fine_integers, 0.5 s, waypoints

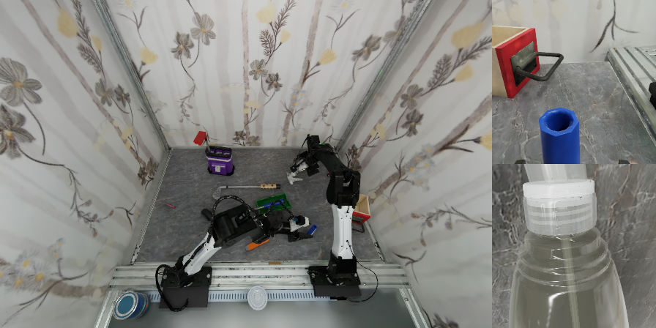R 550 -295 54, 31 -2 -95, 87 42 27, 97. L 166 -220 85, -9 -99 -11, -100 9 -2, 50. Camera -112 73 897, 63 -2 -78, -1 -100 1
54963,-29454,5386,15485,24041,2205,9700,16554,-21990,8475,12128,-13516,11048,5029

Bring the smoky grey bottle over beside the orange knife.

55270,-29642,2998,15756,24151,2085,9700,16862,-23426,7673,12592,-13462,10949,4966
